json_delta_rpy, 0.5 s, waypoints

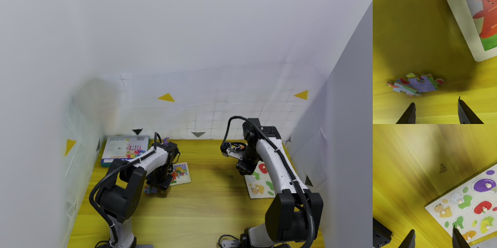R 265 -240 164, 2 0 -100, 82 -57 2, 38. L 244 124 38, -19 18 -96, -40 -91 -9, 44. Camera -77 23 903, 62 -4 -78, -5 -100 2

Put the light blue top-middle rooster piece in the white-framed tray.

{"right": {"position": {"x": 0.1, "y": 0.1, "z": 0.0}}, "left": {"position": {"x": 7.5, "y": 7.9, "z": -5.9}, "rotation": {"roll": 4.5, "pitch": -3.3, "yaw": 14.8}, "grip": 0.48}}
